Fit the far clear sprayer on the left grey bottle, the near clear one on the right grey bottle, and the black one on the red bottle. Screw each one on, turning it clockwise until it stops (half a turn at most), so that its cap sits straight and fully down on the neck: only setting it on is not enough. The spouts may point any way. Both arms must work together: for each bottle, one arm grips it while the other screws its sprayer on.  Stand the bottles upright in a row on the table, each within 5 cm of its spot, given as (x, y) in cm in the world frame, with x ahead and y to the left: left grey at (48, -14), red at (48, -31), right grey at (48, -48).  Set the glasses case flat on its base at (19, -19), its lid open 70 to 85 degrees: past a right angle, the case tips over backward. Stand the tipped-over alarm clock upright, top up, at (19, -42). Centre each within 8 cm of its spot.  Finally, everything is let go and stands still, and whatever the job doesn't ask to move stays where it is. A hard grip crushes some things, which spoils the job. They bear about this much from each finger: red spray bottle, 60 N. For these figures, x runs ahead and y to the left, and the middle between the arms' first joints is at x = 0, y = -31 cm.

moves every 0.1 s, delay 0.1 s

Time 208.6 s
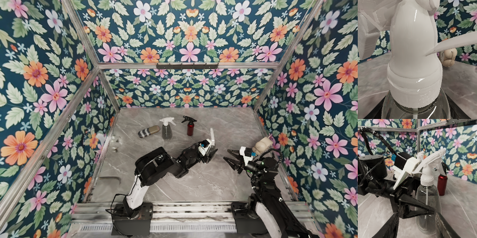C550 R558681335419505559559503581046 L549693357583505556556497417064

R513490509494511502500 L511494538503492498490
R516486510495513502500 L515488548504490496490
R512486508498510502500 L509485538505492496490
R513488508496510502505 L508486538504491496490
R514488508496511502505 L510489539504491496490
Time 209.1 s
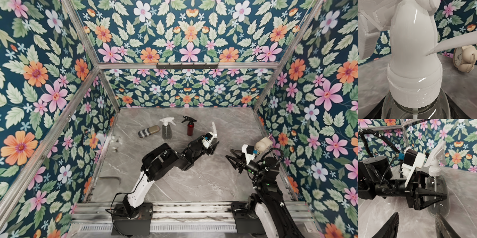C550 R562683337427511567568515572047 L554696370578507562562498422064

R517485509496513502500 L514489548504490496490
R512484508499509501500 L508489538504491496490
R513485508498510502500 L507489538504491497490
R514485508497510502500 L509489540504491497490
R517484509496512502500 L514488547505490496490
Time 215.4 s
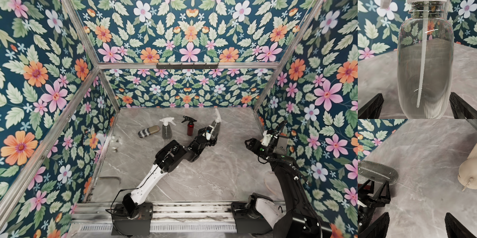C550 R598687354494571570584542466071 L556712394561510578579500438088

R523491511493514497506 L481456465506501496500
R524492510493514497506 L477463465504501500500
R524492510493514496500 L473468465503501503500
R524492509493514496500 L472466467502502506500
R524492509493514496500 L471465468502503509500
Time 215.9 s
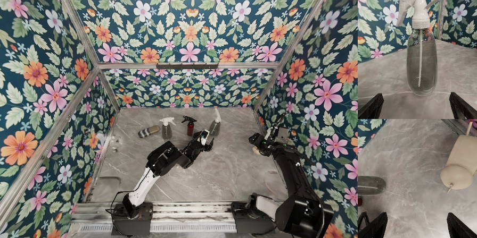C550 R606687357505580560579534448076 L546705382561510578578503438088

R524493509493514495500 L469467469501503512500
R524493509492514495507 L468473469499504515500
R524494509492514494507 L467482468497504518500
R524493509492514494500 L465489468495505520500
R524494509492513493500 L461495472494504521500
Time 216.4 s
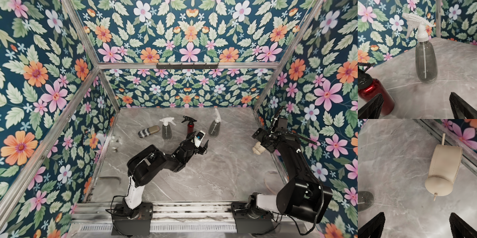C550 R615688362518587546570521432083 L532691370561518577575516436088

R524494508492514493500 L457498475493503522500
R524494508492513493500 L457502476492503522500
R524494507492513492507 L455506479491502523500
R524494507491513492507 L453510482490502523500
R524495507491513491500 L452514484489501523500
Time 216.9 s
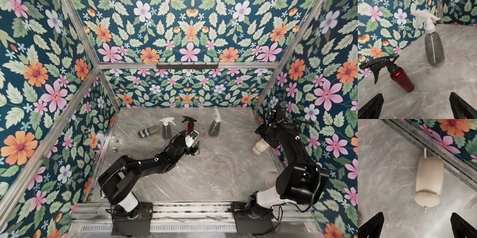C550 R623688365528590532561509421087 L518684366557530577571529436088

R517495504494510493500 L450517487488500522500
R510496500497506495500 L450517489488499521500
R506494498499504496500 L450515492488498520500
R504493500501503497500 L466511491490500515500
R504493502502502497500 L468504493491499513500
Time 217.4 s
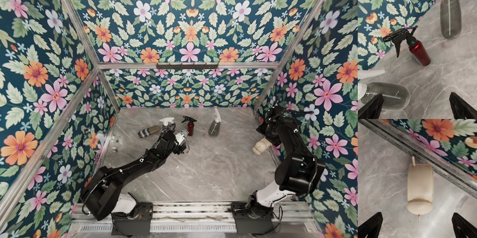C550 R627689366535591522555499416089 L499686367543549576567539437088

R503493503502502497500 L465501494491499512500
R503493504502501497500 L456498497490497513500
R503493504502501498500 L466497495492498510500
R503493504502501498500 L468498494491499509500
R503493504502501498500 L465501493489499510500
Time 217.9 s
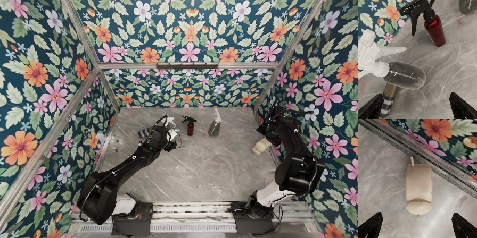C550 R627689365535591521554499416089 L485686370530562573564544437088

R503493504502501498500 L456500496488496510500
R503493504502501498500 L468498494490498508500
R503493504503501498500 L470502492489499508500
R503493504503501498500 L467505491486498508500
R503493504503501498500 L458505495485496508500
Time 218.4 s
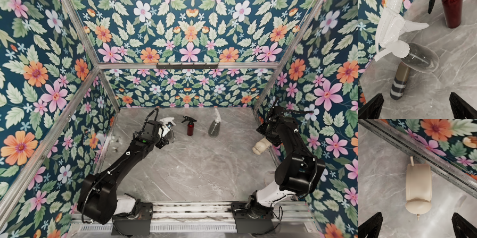C550 R627689365535591521554499416089 L471684374518570570564545438088

R503493504503501498500 L468505493487497506500
R503493505503501498500 L470506490486499506500
R503493504502501498500 L469507490484499505500
R502493504502501498500 L461504494483497505500
R502494504502501498500 L471504492486498504500
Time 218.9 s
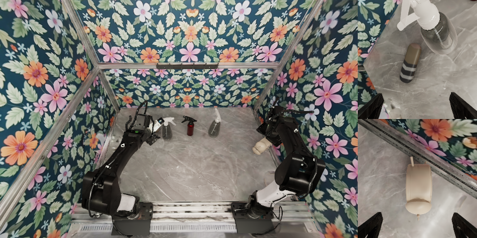C550 R627688366535591521554499416089 L456684378506579562565543438088

R502496503 L473506490485499503496
R501496503 L472508491483500502500
R501496503 L464507496481499502500
R501496503 L474506493485499501500
R501496503 L485513497483504501500
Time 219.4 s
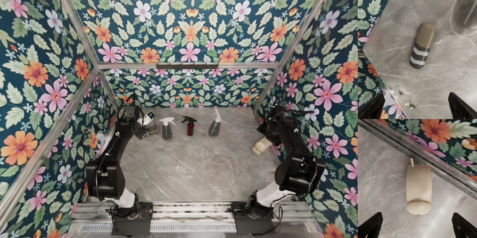C550 R628688366536591522554499416089 L440684383498586551567539437085

R501496503 L492519504480507500500
R501497502 L494520511480508499500
R501498502 L499524512480509499500
L508525509480511498500
L515524512481513498500
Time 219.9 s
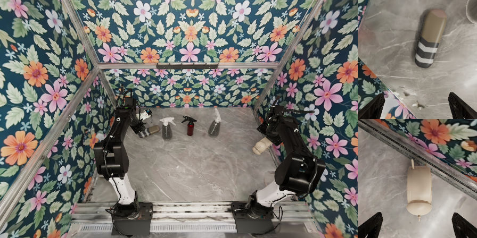C550 R628687366537590522554499416089 L434690393497593535562529427085

L519527512480514497500
L520528506480514497500
L522526501481513497500
L521519492483511497500
L520515487485509496500
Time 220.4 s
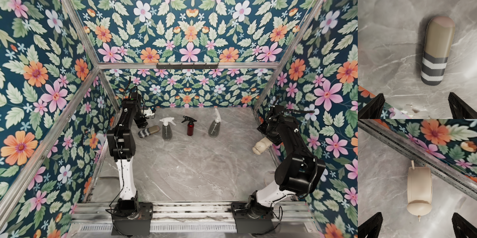C550 R628687366537590522554499416089 L437700407500598522551519416085

L519513485486508496500
L517512485486507496500
L517513486487506497500
L516512483487505497500
L516511482488505497500
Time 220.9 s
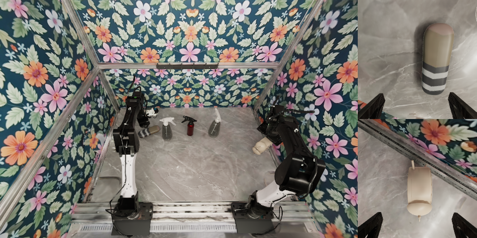C550 R628687366537590522554499416089 L440704410502599516544513411085

L515509483488505497500
L515508484489505497500
L514508484489504497500
L513507480489503497500
L512505479489502497500
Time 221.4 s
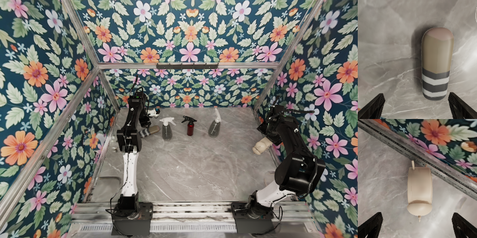C550 R628687366537590522554499416089 L442707412503599512540510409085

L511503478490502497500
L511502480491501497500
L511503481491501497500
L511503481491501497500
L511503481492501497500
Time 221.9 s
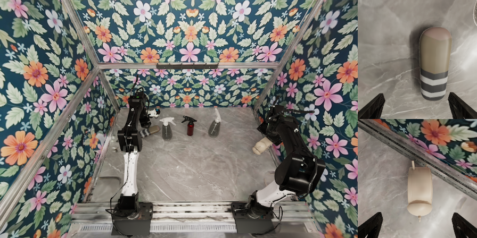C550 R628687367537590523554499416089 L442707411503599511540509409085

L511503481492501497500
L511502482492501497500
L511494485495501497500
L511493486495501497500
L511496485494501497500
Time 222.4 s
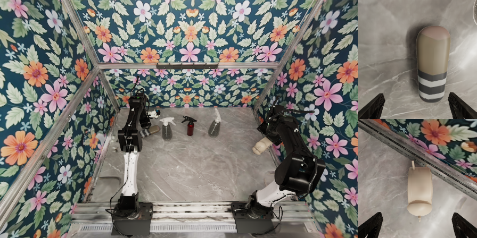C550 R628687367537590523554499416089 L442709410503600508540506408085

L511495485494501497500
L511498484494501497500
L511501482492501497500
L510503482492501497500
L510499484493501497500
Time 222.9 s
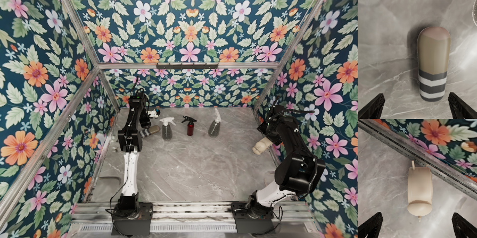C550 R628687367537590523554499416089 L442708410503600509540507409085

L511500483493501497500
L510500483493501497500
L510501483493501497500
L510499484493501497500
L510499484494501497500
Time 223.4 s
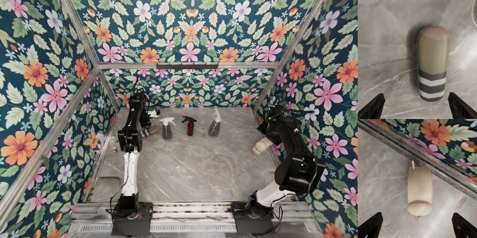C550 R628687367537590523554499416089 L442708410503600509540507408085

L510498484494501497500
L510500484493501497500
L510494486495501497500
L510493486495501497500
L510498484494501497500
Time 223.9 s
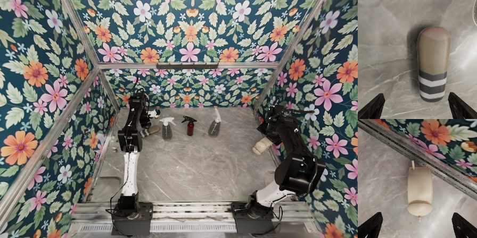C550 R628687367537590523554499416089 L442708410503600509540507409085

L510498483493501497500
R502515500498500503500 L510498483493501497500
R505530500495500506500 L510497484494501497500
R507541499493500507500 L513512481491500497504
R506547497493499508500 L517527477488498497500
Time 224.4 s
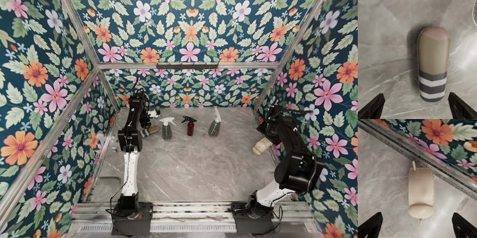C550 R629690368536591521553498415089 L442709410503600509540507408085

R503534496495499506500 L517522478490498497500
R502527498497498505500 L516516484493497497500
R502524501499498504500 L514510490497497498500
R503529499499498504500 L512509491498497498500
R503533498498498504500 L511512489497497498500
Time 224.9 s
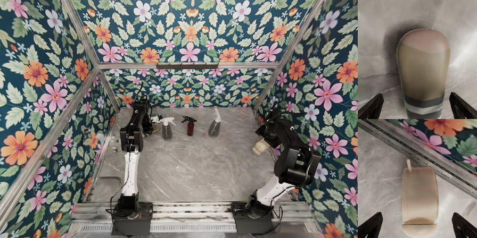C550 R631701368533593517552497415089 L445723407503600499540498409088

R503532499498498503500 L511508491499498498500
R503530501499498503500 L510506493
R502521499500498503500 L509499492
R501512497 L509496491498499498500
R499506496500499502493 L509496491497499498493
